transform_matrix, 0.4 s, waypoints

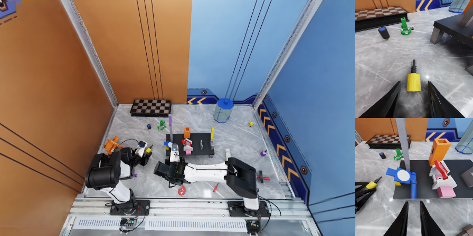R 245 75 104, 85 2 -53, 3 -100 0, 21. L 313 261 17, 75 -43 -50, -49 -87 1, 52. Camera -131 52 897, 64 1 -77, 1 -100 -1
right matrix: 0.532 0.027 0.846 0.245 0.016 -1.000 0.022 0.075 0.846 0.002 -0.533 0.104; gripper: 0.021
left matrix: 0.441 -0.491 0.751 0.313 -0.236 -0.871 -0.430 0.261 0.866 0.012 -0.500 0.017; gripper: 0.052

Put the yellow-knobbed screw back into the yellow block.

right matrix: 0.532 0.027 0.846 0.245 0.014 -1.000 0.023 0.075 0.847 0.000 -0.532 0.104
left matrix: 0.441 -0.485 0.755 0.315 -0.239 -0.875 -0.422 0.262 0.865 0.006 -0.502 0.016
